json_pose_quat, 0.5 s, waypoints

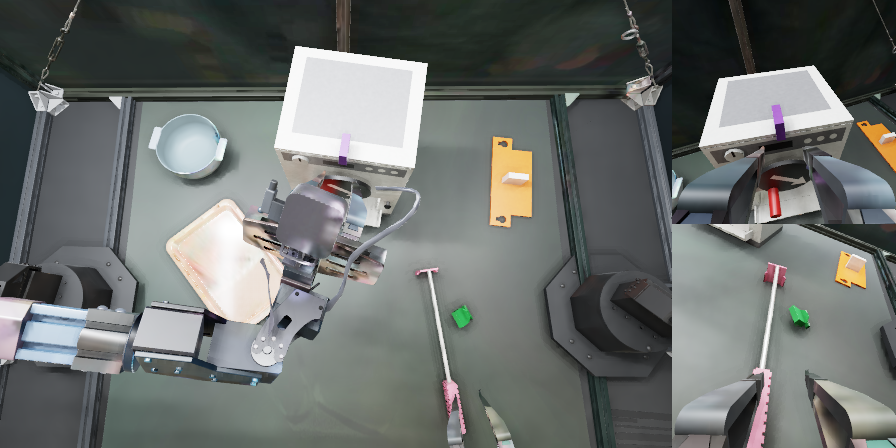R -141 -200 58, 84 3 -55, 20 -94 26, 33. L 140 7 266, 87 -26 -42, -32 -95 -6, 32. Camera -5 0 703, 22 2 -98, 1 -100 -1
{"right": {"position": [-0.141, -0.200, 0.058], "rotation": [0.069, 0.866, 0.154, 0.472], "gripper": 0.033}, "left": {"position": [0.140, 0.007, 0.266], "rotation": [0.061, 0.829, -0.151, 0.534], "gripper": 0.032}}

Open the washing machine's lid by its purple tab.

{"right": {"position": [-0.191, -0.192, 0.051], "rotation": [-0.037, 0.867, 0.068, 0.493], "gripper": 0.034}, "left": {"position": [0.155, 0.005, 0.278], "rotation": [0.042, 0.774, -0.053, 0.630], "gripper": 0.033}}
